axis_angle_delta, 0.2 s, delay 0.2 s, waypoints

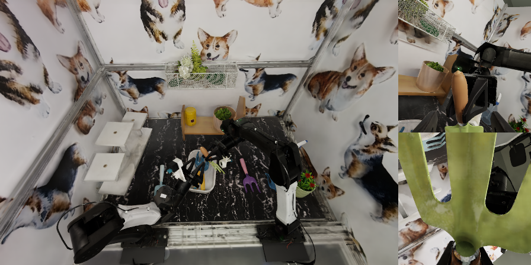R 272 21 240, -46 85 -24, -85 -34 40, 22. L 232 63 261, 79 -56 26, -61 -65 45, 56. Camera -114 66 872, 64 -2 -76, -3 -100 0

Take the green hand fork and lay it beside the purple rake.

right rotation: -0.62 -0.06 0.78 0.2; gripper: 0.0
left position: 2.0 -1.5 0.2; rotation: 0.51 0.62 -0.60 3.0; gripper: 4.9
